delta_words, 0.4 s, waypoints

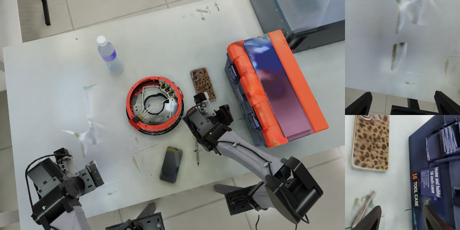R 179 865 242, 40 63 67, 72 -66 19, 61. L -285 787 -8, -10 97 22, 89 -1 45, 89. Camera 949, 0 97 25, 100 0 0

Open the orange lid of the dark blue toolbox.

R right 9 up 69 away 31 tipaway 10 ccw 6 tipright 19 open 13 L right 0 open 1
